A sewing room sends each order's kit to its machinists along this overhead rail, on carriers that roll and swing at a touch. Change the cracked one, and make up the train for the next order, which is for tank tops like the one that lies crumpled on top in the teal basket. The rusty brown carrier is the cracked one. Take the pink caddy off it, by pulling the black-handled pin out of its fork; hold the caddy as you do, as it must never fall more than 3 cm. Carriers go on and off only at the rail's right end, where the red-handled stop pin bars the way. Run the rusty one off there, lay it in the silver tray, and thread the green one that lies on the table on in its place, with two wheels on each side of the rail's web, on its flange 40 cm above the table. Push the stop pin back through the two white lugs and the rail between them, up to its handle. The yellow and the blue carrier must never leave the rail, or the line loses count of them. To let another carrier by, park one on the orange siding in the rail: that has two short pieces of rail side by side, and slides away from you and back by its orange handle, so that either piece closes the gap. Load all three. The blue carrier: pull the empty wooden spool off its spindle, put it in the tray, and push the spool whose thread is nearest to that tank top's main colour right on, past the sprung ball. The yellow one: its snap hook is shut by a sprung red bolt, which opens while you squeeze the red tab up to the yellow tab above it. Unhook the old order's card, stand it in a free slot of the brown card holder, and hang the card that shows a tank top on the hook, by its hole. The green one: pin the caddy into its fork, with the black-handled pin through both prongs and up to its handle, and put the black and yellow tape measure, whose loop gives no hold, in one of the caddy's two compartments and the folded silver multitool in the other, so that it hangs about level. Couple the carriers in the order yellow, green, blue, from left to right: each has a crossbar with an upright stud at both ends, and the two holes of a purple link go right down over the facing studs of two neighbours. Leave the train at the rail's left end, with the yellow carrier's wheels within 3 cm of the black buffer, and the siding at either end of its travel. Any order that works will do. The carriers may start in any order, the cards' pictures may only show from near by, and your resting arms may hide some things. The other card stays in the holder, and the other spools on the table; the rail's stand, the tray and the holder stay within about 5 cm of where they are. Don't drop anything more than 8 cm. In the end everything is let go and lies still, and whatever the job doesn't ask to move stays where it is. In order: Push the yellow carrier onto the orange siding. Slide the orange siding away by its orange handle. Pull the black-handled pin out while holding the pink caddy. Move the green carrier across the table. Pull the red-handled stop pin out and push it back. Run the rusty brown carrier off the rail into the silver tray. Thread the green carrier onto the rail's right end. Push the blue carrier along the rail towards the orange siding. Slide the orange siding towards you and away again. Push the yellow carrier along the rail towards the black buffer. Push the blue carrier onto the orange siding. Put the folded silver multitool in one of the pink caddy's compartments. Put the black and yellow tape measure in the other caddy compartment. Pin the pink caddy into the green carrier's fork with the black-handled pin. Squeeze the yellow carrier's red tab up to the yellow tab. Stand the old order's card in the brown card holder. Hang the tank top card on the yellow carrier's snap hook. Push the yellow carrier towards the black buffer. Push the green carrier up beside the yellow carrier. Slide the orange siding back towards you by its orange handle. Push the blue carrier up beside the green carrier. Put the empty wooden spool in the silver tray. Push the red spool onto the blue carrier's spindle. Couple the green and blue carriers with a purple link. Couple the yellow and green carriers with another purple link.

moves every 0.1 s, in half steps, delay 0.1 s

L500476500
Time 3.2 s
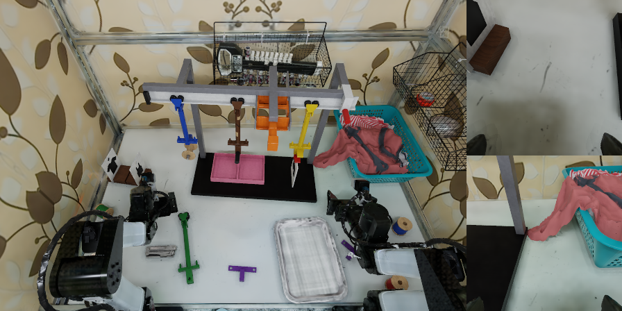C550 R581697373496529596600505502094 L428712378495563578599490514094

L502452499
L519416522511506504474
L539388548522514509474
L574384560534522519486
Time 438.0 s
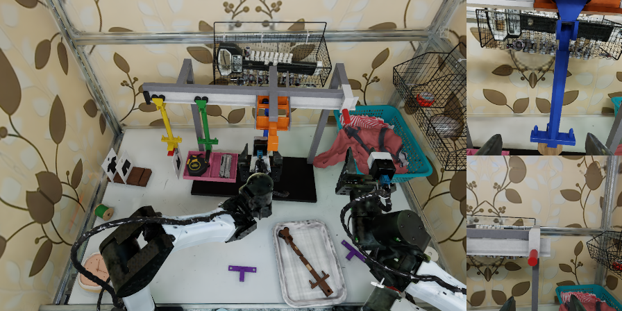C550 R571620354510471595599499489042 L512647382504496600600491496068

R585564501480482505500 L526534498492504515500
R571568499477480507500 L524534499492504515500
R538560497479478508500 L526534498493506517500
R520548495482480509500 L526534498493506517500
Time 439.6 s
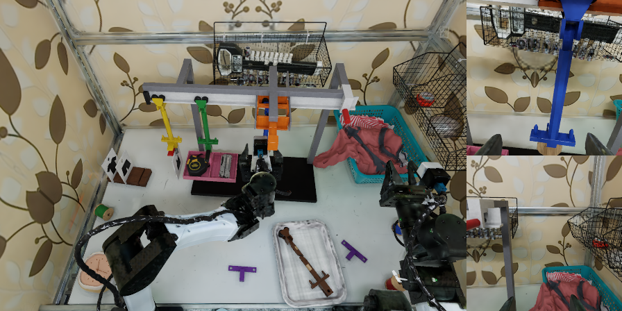C550 R590631353505482598600502495042 L512648382501496600599489498068

L522532509494510519500
L522532518494510519500
L523532524494510519500
L524530531494510519500
L526528534494512519500
L527528538494512519500
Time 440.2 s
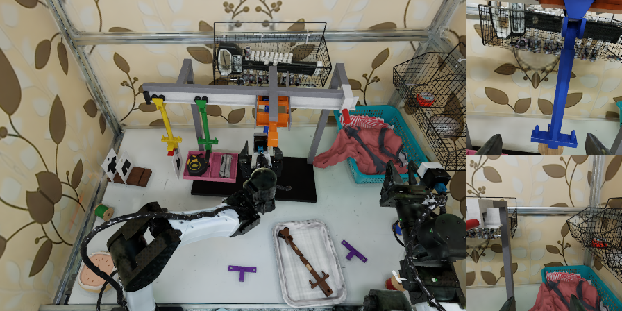C550 R590631353505482598600502495042 L512648386500496600599490500068

L527528538495514518500
R489508505500496504500 L529528537494514516500
R481514511498490510500 L526522536495512513500
R457532525493480528526 L505500542
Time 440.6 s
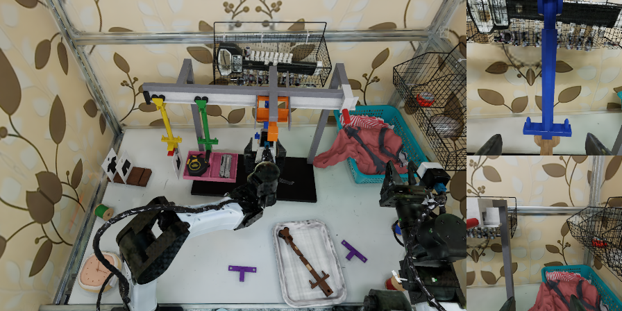C550 R589632354505483598600502496042 L517653391506500600600499494068

R438544537491474542526 L494482543504500494500
R412558547486466558514 L483480544505496491500
R403562552485466570500 L481484543505494491500
R397554553484468577500 L483488528505494491460
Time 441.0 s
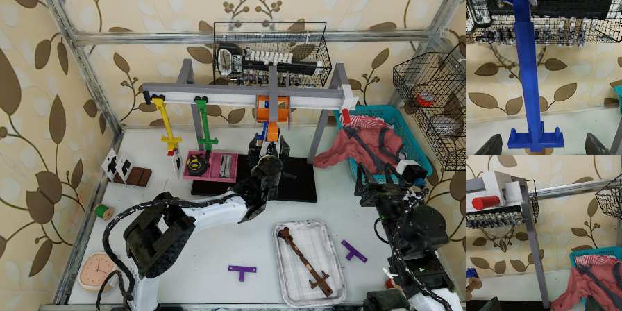C550 R575644361488494599596526513068 L519653397509501600600502491068

R395546549485470583500 L483488519504494489460
R391538546486474585500 L477486513504494489469
R388532543486474589500 L472484511504494489491
R384528541484476590500 L455484513505492488495
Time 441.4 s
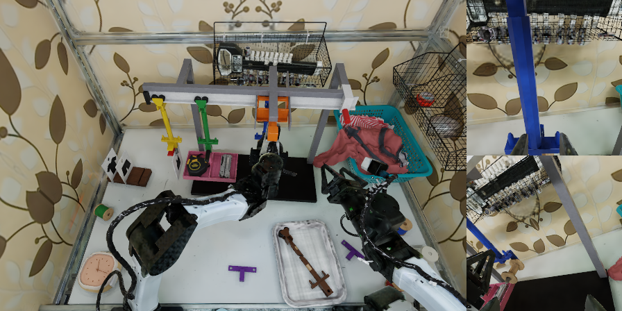C550 R555660370472506596578560519068 L520654398510502600599503490020

R385526538485476592500 L440482514505492488500
R382516533486476594500 L419484513505492488500
R378508533484476595500 L405472511506492486500
R371494532486474596500 L409452504511494481500
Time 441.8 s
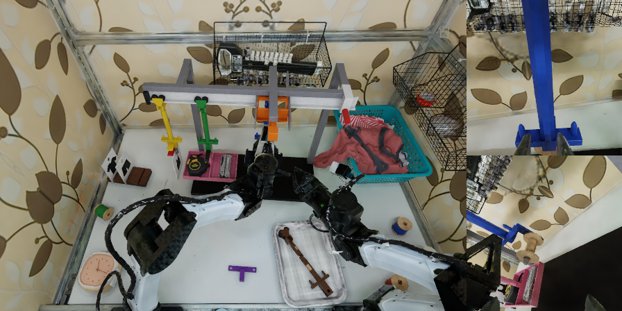C550 R536677375460512591548587510068 L513660400508507599599507491020

R365478533488472599500 L419438502515494480500
R374470528492474593500 L442442499515496480500
R385468520493476586500 L462450499513496480500
R414462511497480568500 L470456499513496480500
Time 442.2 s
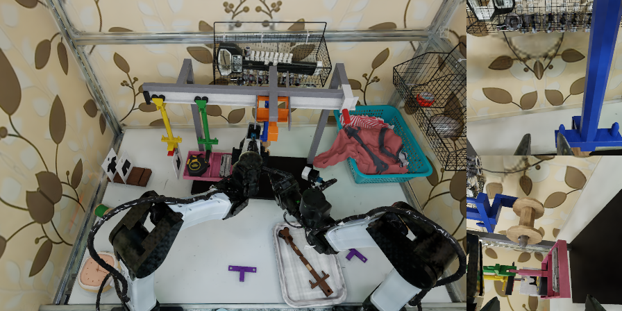C550 R517683380448505585510599500068 L507657400508505600599505492020

R435460507499484554500 L470458499512496483500
R463460502504490536500 L469458500512494483500
R477464502507492523500 L468458498512494483500
R484472499507494514500 L470460499512494483500
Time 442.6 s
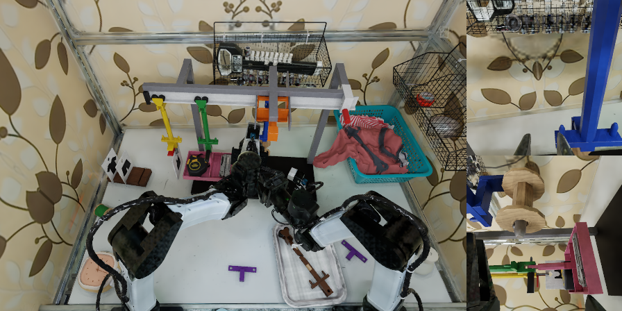C550 R510680381444496583491600499068 L506657400508504600600504492020

R487480500506494508500 L479464499511494486500
R487484500505494506500 L491478500506496490500
R485486501504494505500 L497496499
R488488499504496503500 L498504501
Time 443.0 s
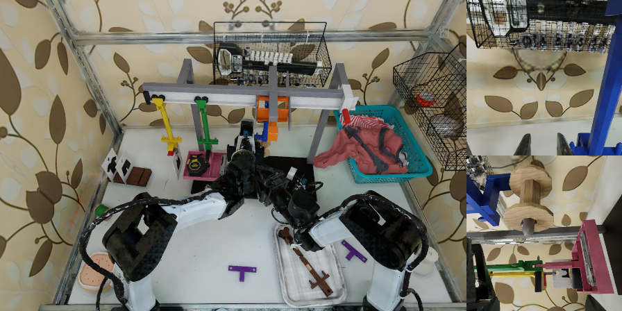C550 R509679382444493582487599500068 L504651400507499600600498493020

R491492500 L498506501
R495498498 L500506500
L500506500
L500506500
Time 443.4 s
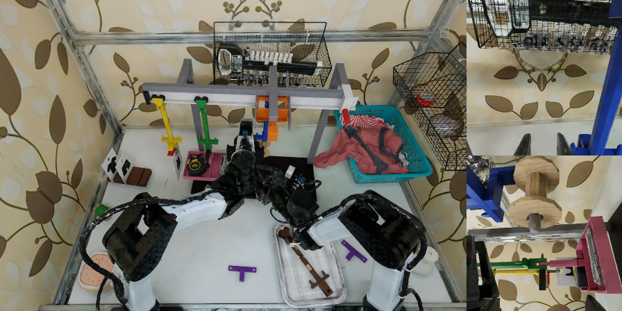C550 R508677382443492582486599501068 L503651400506499600600498494020

L503506501
L503506501
L503506501
L503506501
L503506501
L503506501
L501506502
L501504502
L501504502
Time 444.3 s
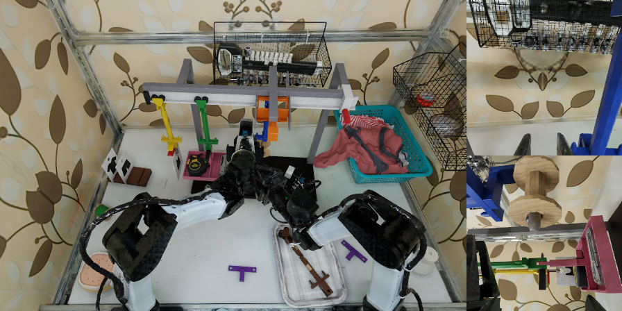C550 R508677381443492581486599501068 L503652400506499600600498494020

L503504501
hold
L503502501500502500480
L501502502500500500480
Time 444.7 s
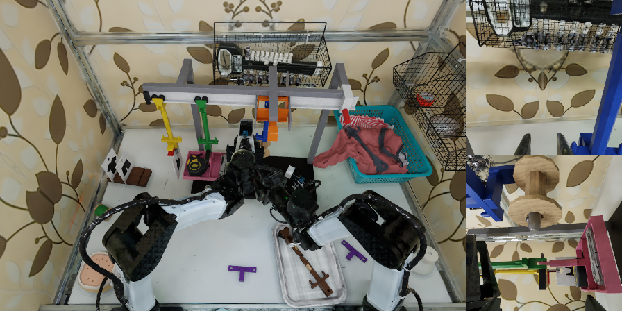C550 R508677381443492581486599501068 L503652400506499600600498494007

L503502501500500500494
hold
hold
hold
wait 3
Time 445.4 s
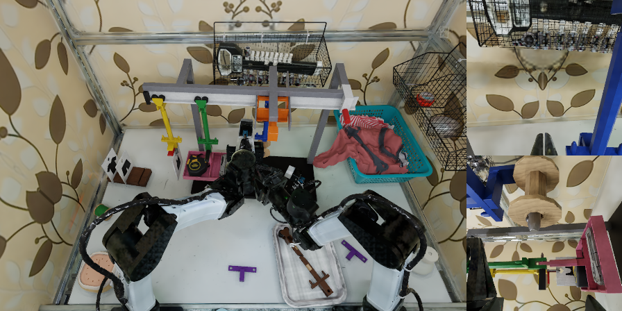C550 R508677381443492581486599501068 L503652400506499600600498494000

hold
hold
hold
L500496500
hold
L498496501
hold
hold
L502496499
L500496500
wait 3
R508500485 L501500484
R515500471 L503500470500502500500
R531498445502502499500 L499504447502504499500
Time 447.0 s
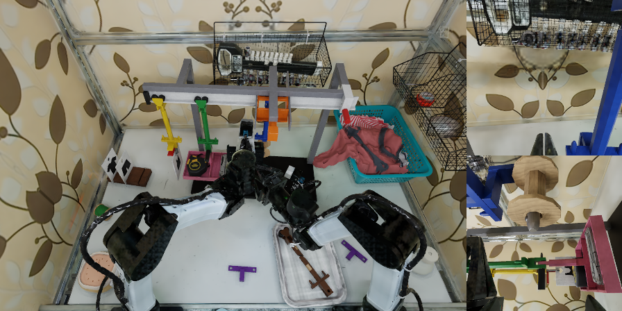C550 R508679380442493581488599499068 L503652400506500600600498494000

R548486425504504500500 L495504427502506499500
R564448449520520495475 L494488432511514495540
R573420480531536491475 L495468449522520490540
R574402511541550480486 L504460462531534487540
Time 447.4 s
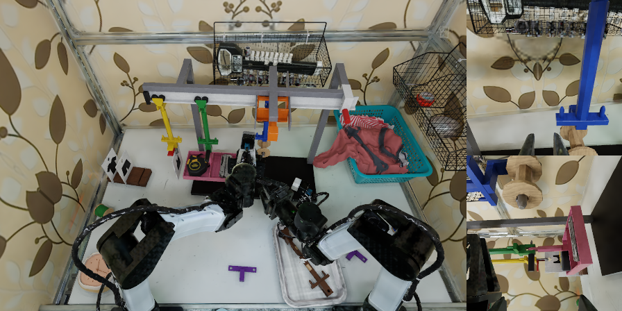C550 R514678372445494583493600503044 L504655390511499599599499489039

R579402517544560467500 L517460463538546486529
R571398503545562456500 L524458462540552487522
R560390491549562450500 L527452460542554486508
R538382468548558443500 L528462462537548489500
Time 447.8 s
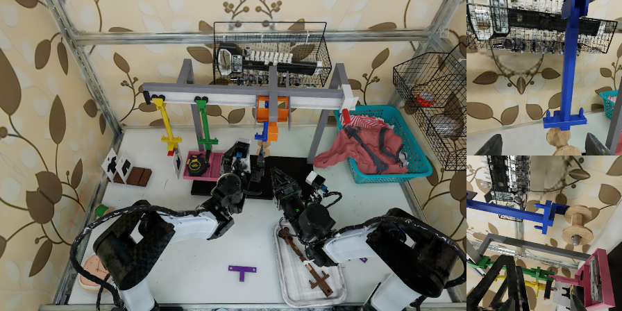C550 R522664372465482592515596524043 L506651387530482594595495469068

R526380452545558438500 L525478465529540495500
R508378438541556433500 L520490472519528498500
R500376431535556430500 L512496479512518501500
R491386435522558427500 L506502484505512502500
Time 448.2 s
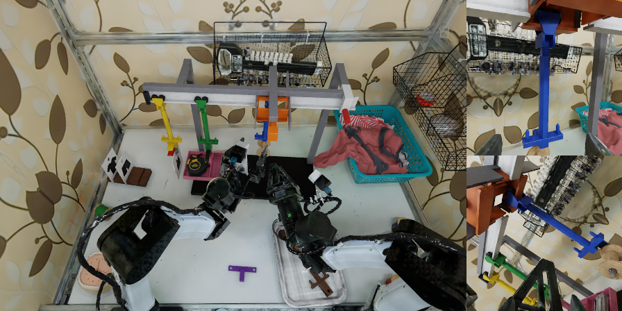C550 R519646363478469593549578538043 L510647384542470586589496455068

R487398442512560423500 L502510490502508504500
R489416454498560419500 L498514492500504504500
R490432465488560415500 L499514494
R498450477479556410500 L497512495
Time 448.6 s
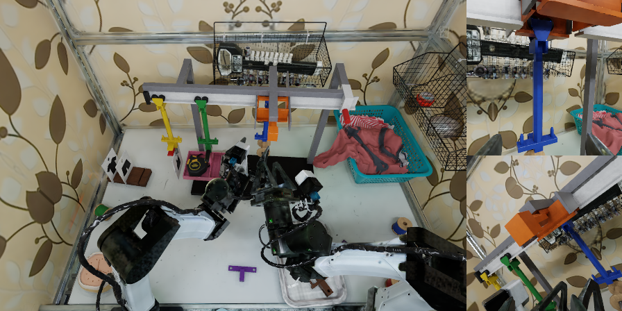C550 R513629353490468594579555527043 L510648383544470584588497452068

R502464486473552408500 L498506496
R511482495472546411500
R515488499473540417500
R517498503478528433500
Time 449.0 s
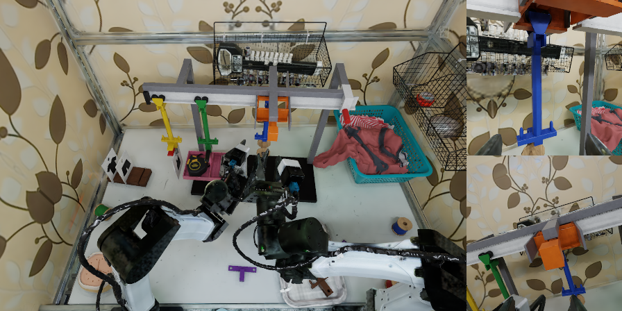C550 R513621351503480598597524502043 L510649382545471584588498452068

R515500504483520446500
R512504501490512465500
R512496501493508481500
R511490499497504493500
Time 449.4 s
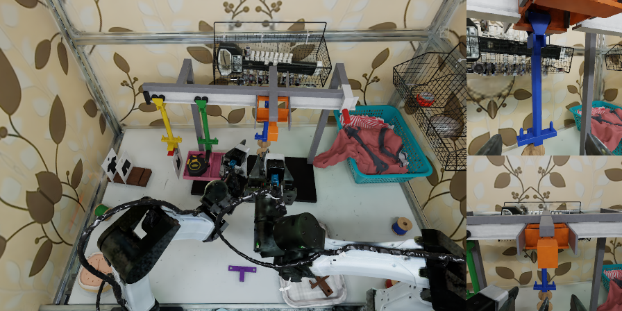C550 R514622351507486599600502493043 L510649382545471584588498452068

R511490499
R508490498
R508490498
R510490497
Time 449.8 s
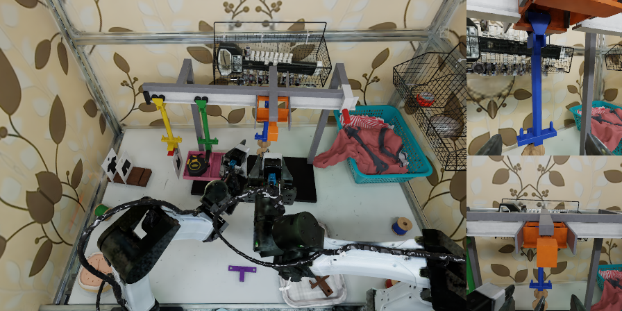C550 R514622351507487599600499492043 L510649382545471584588498452068

R508490498
R506492499
R502496499
hold
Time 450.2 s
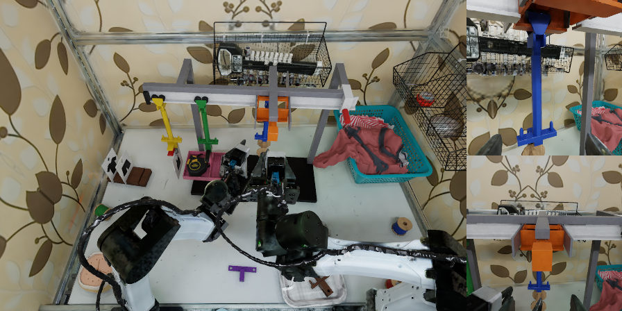C550 R515621351508486599600500492043 L510649382545471584588498452068

hold
R499498507
R500496513504498503500
R502494521
R502494528
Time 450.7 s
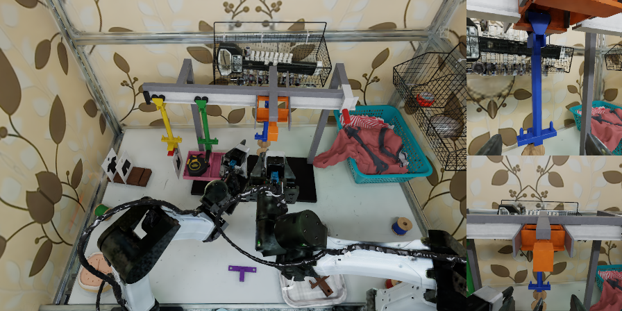C550 R515621352508487599600500492043 L510649382545471584588498452068

R501490535
R500488540
R494492543
R491498545
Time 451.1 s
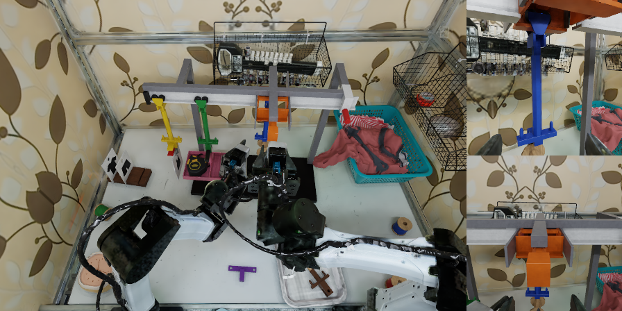C550 R517619357509486599600501491043 L510649382545471584588498452068

R489500541500494500500
R488502539499494498500
R490502529
R492506520498496496500
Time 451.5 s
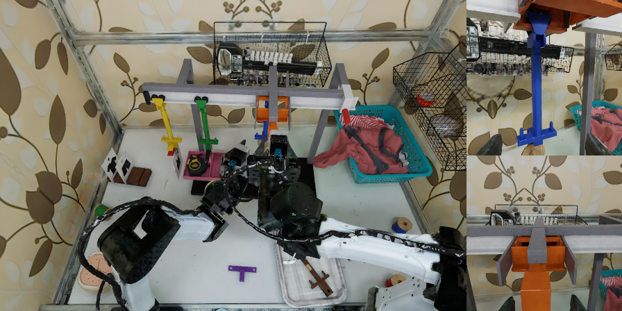C550 R517618363509486599600502491043 L510649382545471584588498452068

R493508512
R493506508
R495502507
R496500506
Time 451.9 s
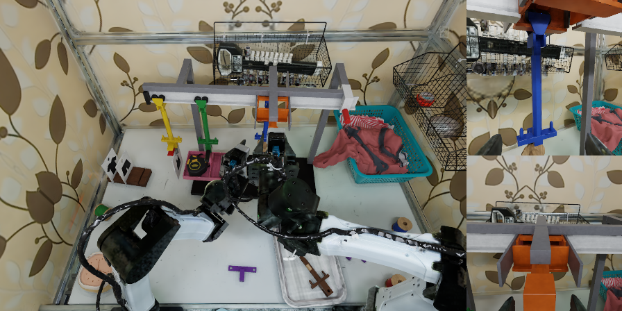C550 R517619363508487599600499492043 L510649382545471584588498452068

R496500506
R498500505
R497502504
R497502504
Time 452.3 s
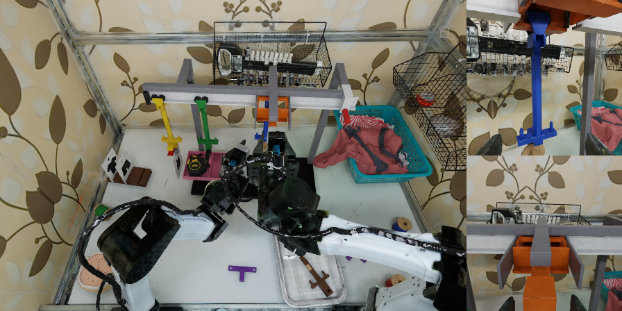C550 R517619364507487599600500493043 L510649382545471584588498452068

hold
hold
hold
hold
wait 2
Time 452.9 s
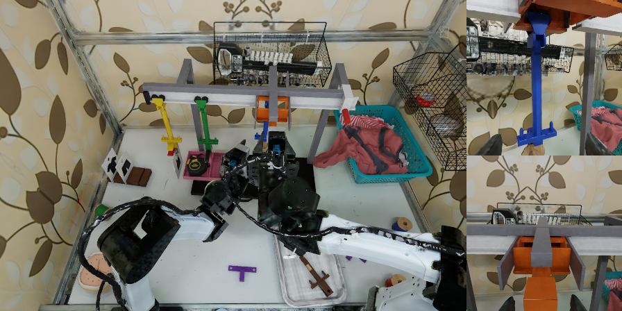C550 R516619364507487599600500493043 L510649382545471584588498452068

R500500500500500500474
R500500500501500502474
R502500499501500502487
hold
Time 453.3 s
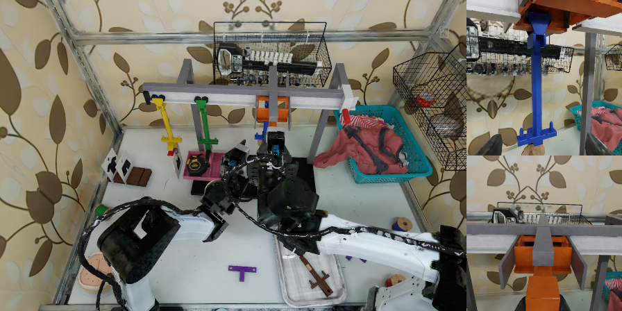C550 R516619364507487599600500493023 L510649382545471584588498452068

R502500499501502502495
R502500499501502502495
R502500499500500500505
hold
hold
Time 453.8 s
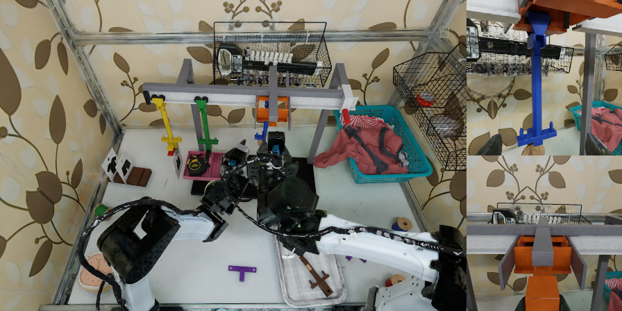C550 R516619364507486599600501493022 L510649382545471584588498452068

hold
R502500495
R503500488500502500500
R503502483
R506506481
R506506475
R506506471
R505506469
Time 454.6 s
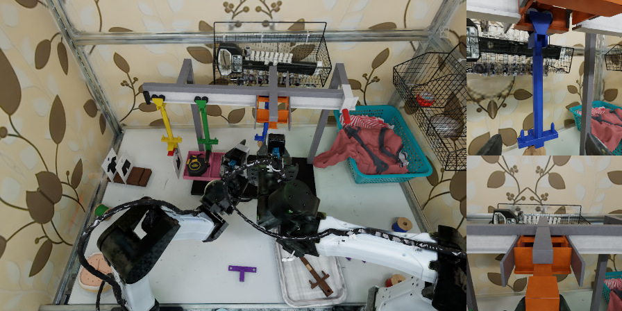C550 R516619362507486599600501493022 L510649382545471584588498452068

R507506468
R507506468
R506506471
R502504477
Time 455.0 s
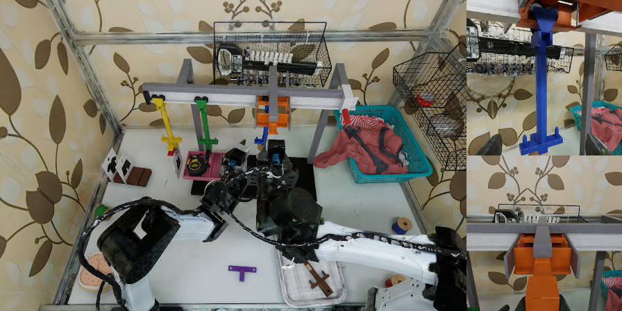C550 R516619359508485599600501492022 L510649382545471584588498452068

R498500483497500499500
R500500487
R499500489
R499500489
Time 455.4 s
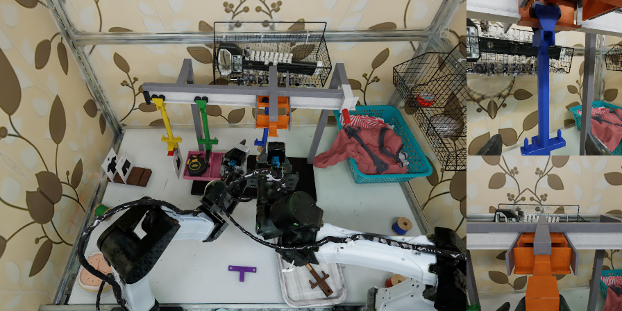C550 R516619358508485599600501492022 L510649382545471584588498452068

R499500489
R499500489
R499500489
R499500489
R501500493
R500500496
hold
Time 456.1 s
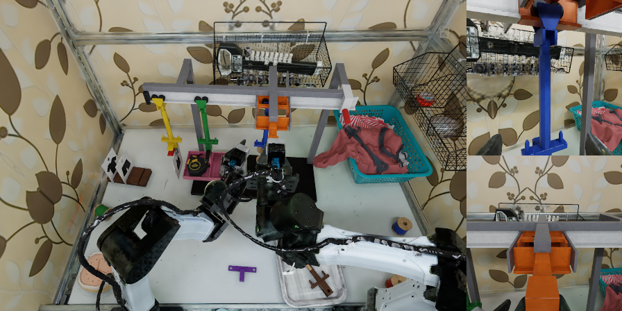C550 R516619357508486599600501492023 L510649382545471584588498452068

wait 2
L504494505
L507488510502500499500
L511492517
L516494523500502500500
L520498532
L524510540
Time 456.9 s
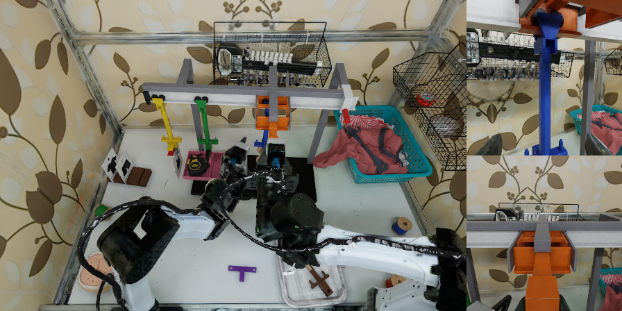C550 R516619357508486599600501492022 L510645383545468584588497452068

L529520546495502504500
L533526544494502505500
L533526544494502505500
L532524542495502503500
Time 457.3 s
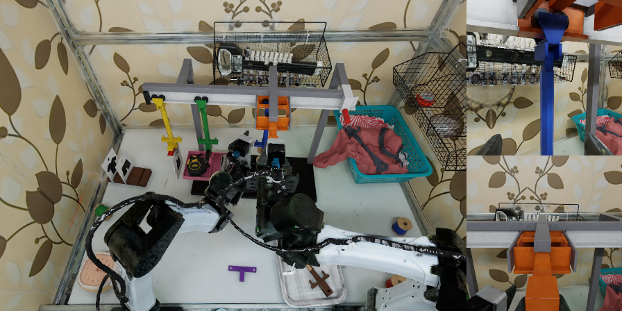C550 R516619357508486599600501492022 L513645388544468584588497453068

L530522543495502503500
L528524544495502504500
L528524544495504504500
L528524544495504504500
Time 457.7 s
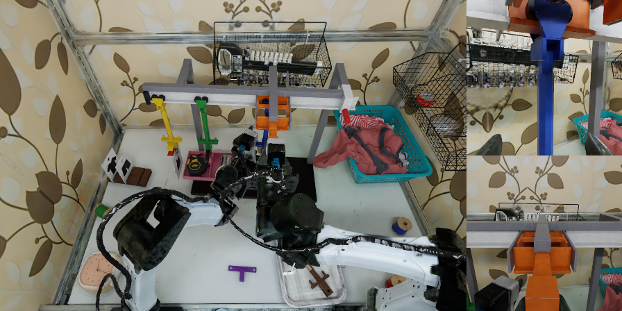C550 R516619357508486599600501492022 L516644393544467584588497453068

L526526541494504505500
L526526536494504505500
L522528527494504505460
L517530521495502504460
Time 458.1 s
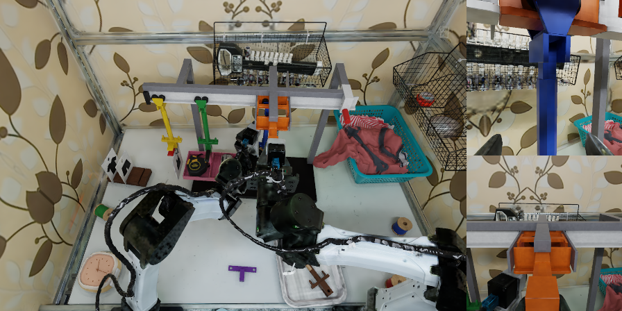C550 R516619357508486599600501492022 L518644397544467584588497453050

L511532514495502504471
L509530514495500503492
L500528513495498503495
L489528514495494503500
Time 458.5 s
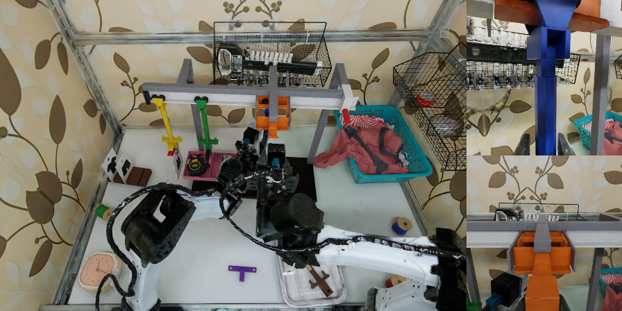C550 R516619357508486599600501492022 L518645397544468584588498453021

L477528516495488503500
L465528515495482503500
L454524516496478502500
L448514512498476501500
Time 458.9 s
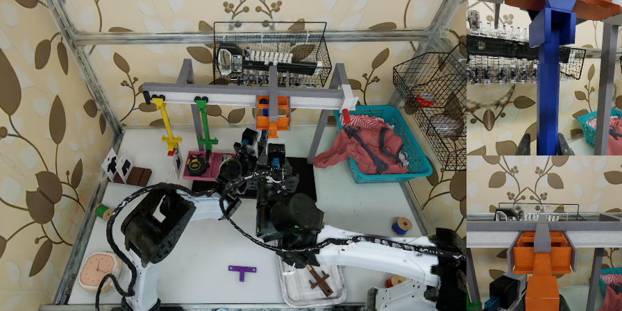C550 R516619357508486599600501492022 L516647398542470586590497456021

L445504511503476501500
L443494510504474498500
L450486507505478497500
L456484506505480497500
